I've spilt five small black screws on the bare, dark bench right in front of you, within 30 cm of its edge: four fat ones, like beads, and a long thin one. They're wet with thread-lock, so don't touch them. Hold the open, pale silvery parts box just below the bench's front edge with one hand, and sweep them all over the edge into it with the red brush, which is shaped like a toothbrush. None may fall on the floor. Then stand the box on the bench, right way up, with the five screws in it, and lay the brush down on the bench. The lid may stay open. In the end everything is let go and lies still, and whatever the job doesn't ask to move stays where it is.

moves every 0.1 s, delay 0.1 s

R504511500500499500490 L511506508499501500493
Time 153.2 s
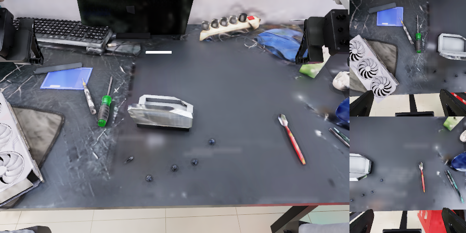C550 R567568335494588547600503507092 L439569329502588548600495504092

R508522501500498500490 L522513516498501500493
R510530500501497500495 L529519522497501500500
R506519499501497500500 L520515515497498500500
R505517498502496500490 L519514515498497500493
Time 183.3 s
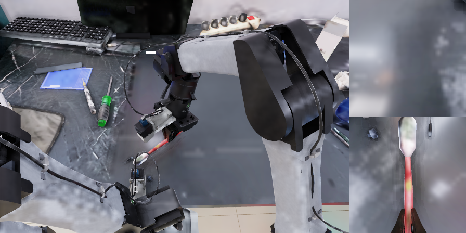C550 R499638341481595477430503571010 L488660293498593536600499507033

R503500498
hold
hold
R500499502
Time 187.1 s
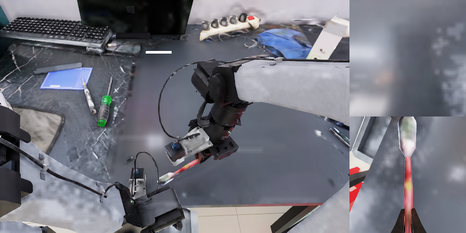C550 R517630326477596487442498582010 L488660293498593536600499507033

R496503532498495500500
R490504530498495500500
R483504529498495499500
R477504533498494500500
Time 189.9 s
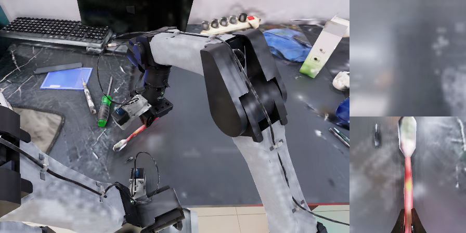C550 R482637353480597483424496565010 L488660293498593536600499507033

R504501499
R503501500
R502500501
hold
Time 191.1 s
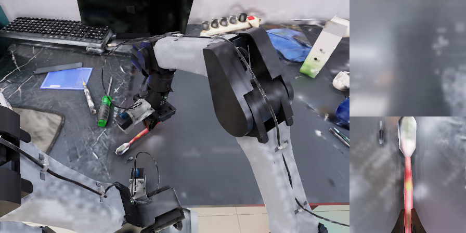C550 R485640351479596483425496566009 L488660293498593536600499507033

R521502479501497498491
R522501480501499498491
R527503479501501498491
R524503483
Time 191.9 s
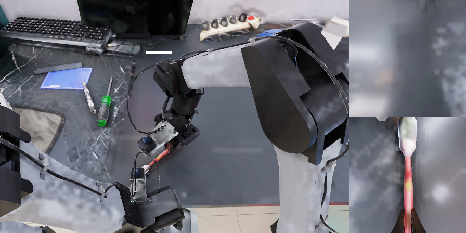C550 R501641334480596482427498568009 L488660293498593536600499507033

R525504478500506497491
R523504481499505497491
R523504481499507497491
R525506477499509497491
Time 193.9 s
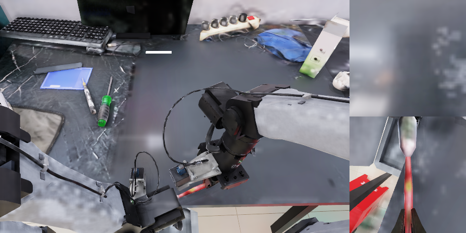C550 R522632307476596487454500589009 L488660293498593536600499507033

R500500505
R500501503
hold
hold
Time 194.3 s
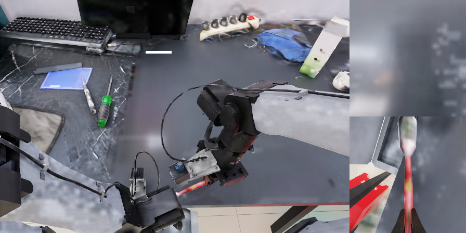C550 R522632309478597487454501589009 L488660293498593536600499507033

hold
hold
R511501510500503500491 L508502491
R522502520500506499491 L516503483
R523503521501506499491 L517504481
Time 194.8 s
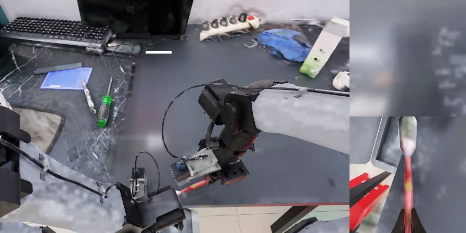C550 R524632310478597487457502590009 L490659292499593537600498506033

R525502522501504500491 L508505474
R528501525501504501491 L501504469499497502490
R525500523501504501491 L498504471499497502490
R523500520501503501491 L497489483500496501490
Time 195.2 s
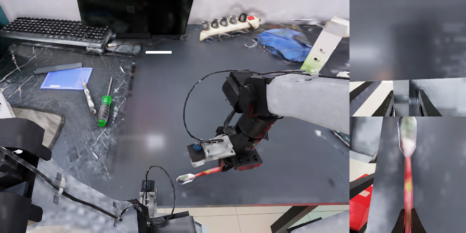C550 R534633320477597490469502595009 L495660283500593536600498503033

R523500520501503500491 L497474492501496501490
R525500522501504500491 L500463497501497499490
R521507519500502502491 L507459498501498496490
R517513515500499503491 L507458499501499496490
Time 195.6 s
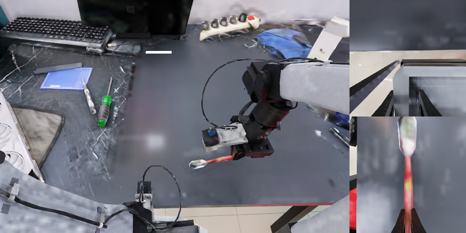C550 R541633326477597492475502597009 L493651282496593536600501506033

R512518512500498504491 L504460498
R506518511501497505491 L503460498
R502517508501497506491 L504459498
R500517505501497506491 L504460498
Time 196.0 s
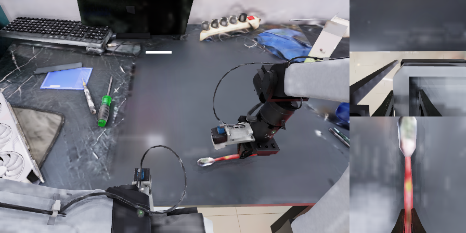C550 R546639330475596490476504597009 L493635282497593536600500507033

R499512502501498505491 L495472510
R497507498500498504491 L485485521
R497504496500498504491 L477493527
R497504495500498504491 L470498528500504505490
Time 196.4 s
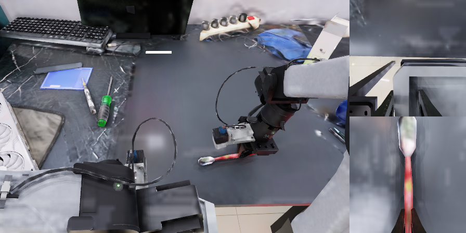C550 R546641332473596491475502597009 L492625288502593538599493512033

R497504495499498503491 L466503526499506507490
R497504495499499503491 L467506523498507507490
R498504495 L470508523497508506490
R499504495 L472510524496509505490
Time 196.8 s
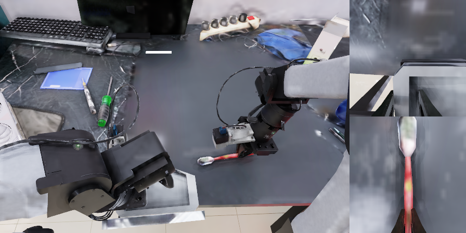C550 R546641332471595491474502597009 L482623300499591540599494514033

R499503496 L474512521495509505490
R500501498 L476514520494510505490
L477516521493510504490
L479517519493510503490
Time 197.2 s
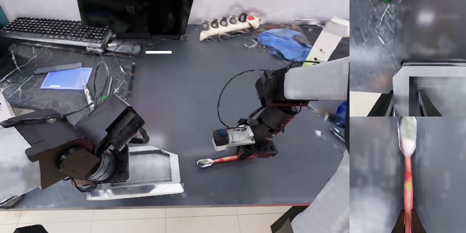C550 R546642331470595490474502597009 L473623312498591542599496515033

L481519519492511503490
L483518520493510501490
L485516520493509501490
L494511511494509500490
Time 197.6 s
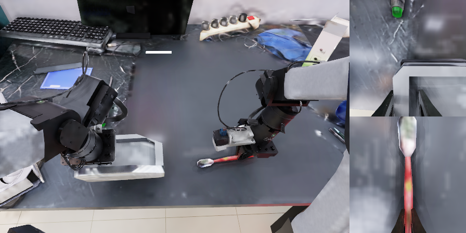C550 R546642331470595490474502597009 L463627321494592539599500514033

L500514507496509498490
L503516508498507497490
L502520505496505497490
L500525497493504498490
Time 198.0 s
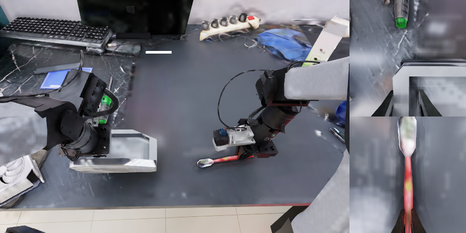C550 R546642331470595490474502597009 L461629326496591541599500510033

L501524493493504498490
L502523490494504498490
L504523488494504498490
L504524488493503498490
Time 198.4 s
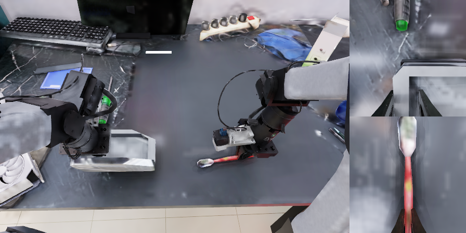C550 R546642331470595490474502597009 L461632327496591541600500509033

L504524488493503498490
L504524487493502498490
L504521487494502498490
L504518487494502498490
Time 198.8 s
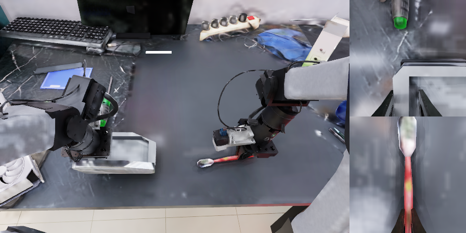C550 R546642331470595490474502597009 L461634327496591540600500508033

L504516488494502498490
L504515488494502498490
L504515488494502498490
L504515488494502498490
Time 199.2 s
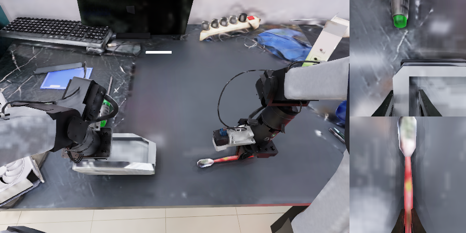C550 R546642331470595490474502597009 L461636327496592540600500508033

L504512490495502498490
L503506494497502498490
L502503496
L501502498
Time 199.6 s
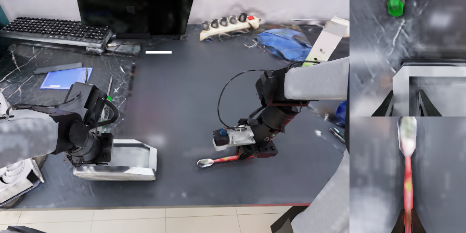C550 R546642331470595490474502597009 L461638324499593536600499507033

L500502499
hold
hold
hold
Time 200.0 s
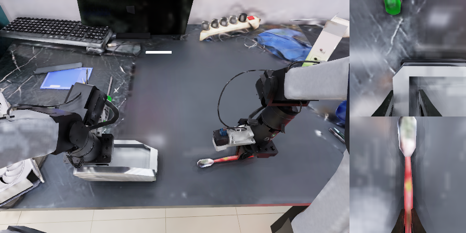C550 R546642331470595490474502597009 L462638324500593536600498506033

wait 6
R500500500501500500530 L499500499500499500524
R500500500501500500530 L499500499500499500525
R500500499500500500520 L499500499500500500520
hold
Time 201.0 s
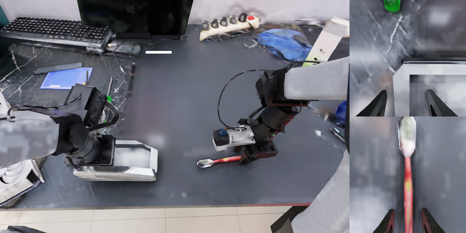C550 R546642331470595490474502597038 L462639324500594535600498506056

L500498501
L500498501
R500485499 L500483501
R500470500 L500468501
R500449504 L502444508504499499500
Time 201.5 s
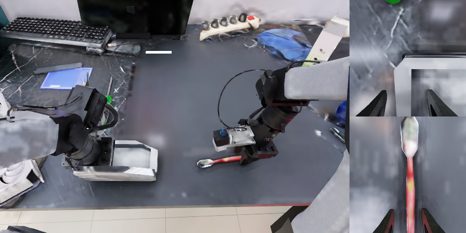C550 R546641330470595487474505596038 L461639321499595531600500506056

R500435510506500500500 L504426518508499498500
R500430510506500500500 L504421518508499498500
R500431508505500500500 L504421515508499498500
R500454508505500500500 L503445513507499498500
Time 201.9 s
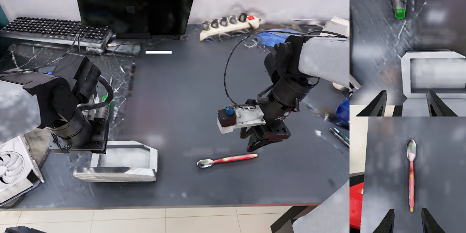C550 R546621330470595487474505596038 L461619321498596529600500506056

R500477507505500500500 L503467512508499498500
R500492501 L501485506505499499500
R500495499 L501488504503499499500
R500495499 L501488504503499499500
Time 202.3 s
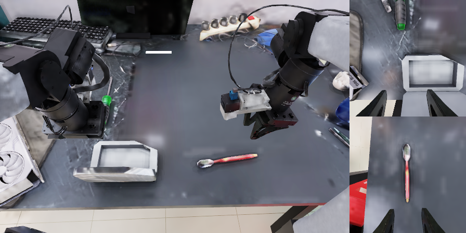C550 R546614332470595490474502597038 L462611323499595532600499506056

R500495499 L501488505504499499500
R500495500 L501489505504499499500
R500495501 L500492503503499499500
R500496501 L500495502
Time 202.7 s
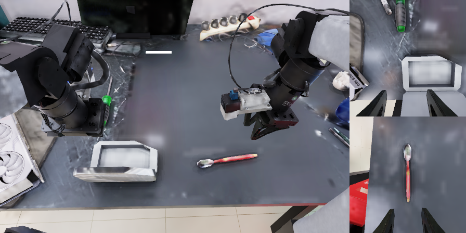C550 R546613331470595490474502597038 L462609324500594535600498506056

R500498501 L500498501
hold
hold
hold
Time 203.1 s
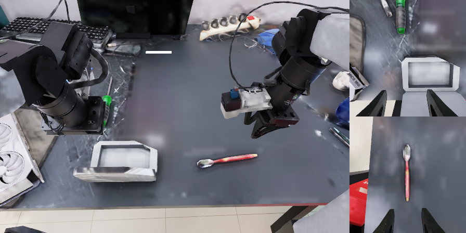C550 R546612331470595491474501597038 L462609324500594535600498506056

hold
hold
hold
hold
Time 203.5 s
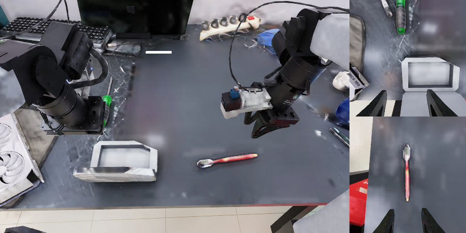C550 R546612331470595491474501597038 L462609324500594535600498507056

hold
hold
hold
hold
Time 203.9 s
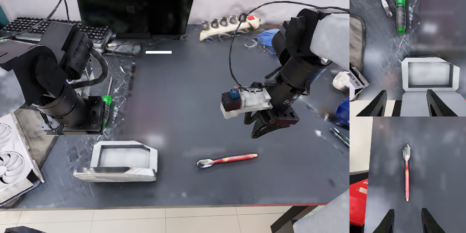C550 R546612331470595491474501597038 L462609324500594535600498507056

hold
hold
hold
hold
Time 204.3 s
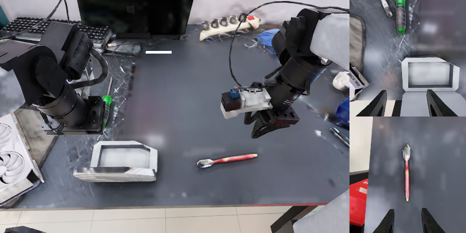C550 R546612331470595491474501597038 L462609324500594535600498507056

done
